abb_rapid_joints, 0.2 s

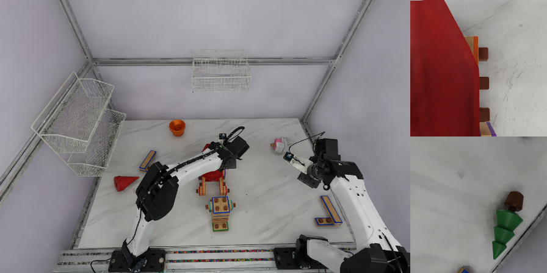R joints -7 64 57 -53 6 -61, 271 -355 180, 47 -17 -87, 68 -56 48, 55. L joints -50 119 99 -48 -25 -46, 367 -26 123, 55 -1 -83, 1 -100 1, 28. Camera -127 62 878, 65 -1 -76, -2 -100 0
T_ROB_R: MoveAbsJ [-7.1,63.7,56.6,-52.9,6.2,-61.4], vmax, fine, tool0;
T_ROB_R: g_MoveTo 55.4;
T_ROB_L: MoveAbsJ [-49.9,118.7,99.5,-47.7,-25.1,-46.0], vmax, fine, tool0;
T_ROB_L: g_MoveTo 28.1;

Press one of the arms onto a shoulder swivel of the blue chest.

T_ROB_R: MoveAbsJ [-8.5,65.8,53.6,-58.1,11.2,-73.5], vmax, fine, tool0;
T_ROB_L: MoveAbsJ [-50.2,120.2,100.4,-50.3,-23.0,-46.7], vmax, fine, tool0;
